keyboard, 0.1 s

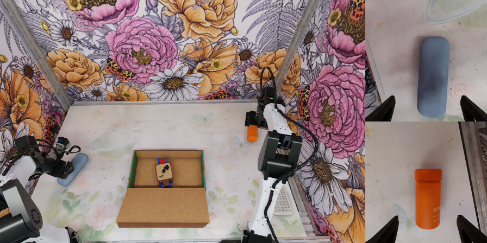R 350 802 634, 8 93 35, 98 0 -22, 77. L -507 809 424, 3 89 45, 94 13 -31, 84. Camera 897, 0 77 63, 100 0 0

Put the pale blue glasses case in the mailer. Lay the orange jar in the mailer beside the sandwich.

R> f7 w1 k1 L> f7 w2 k1 l1 x1
